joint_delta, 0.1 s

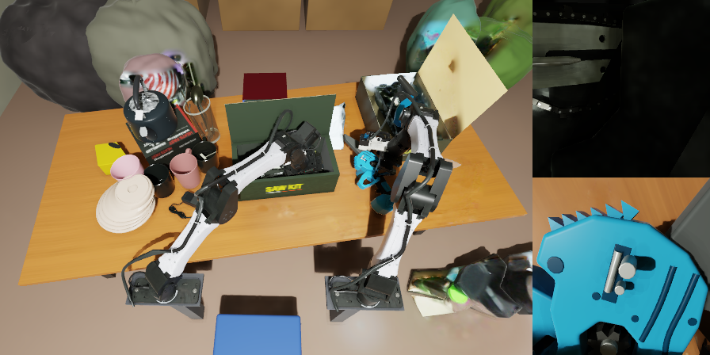R joints -17 125 111 -77 -16 -92, 414 -378 96, 7 28 -96, 96 -26 -1, 91. L joints -46 148 139 -57 7 -54, 401 -139 60, 21 -37 -90, 7 -92 39, 88. Camera -190 -26 978, 52 3 -85, 2 -100 -2

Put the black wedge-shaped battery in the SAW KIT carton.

R504497483508499506501 L500497497497496501501
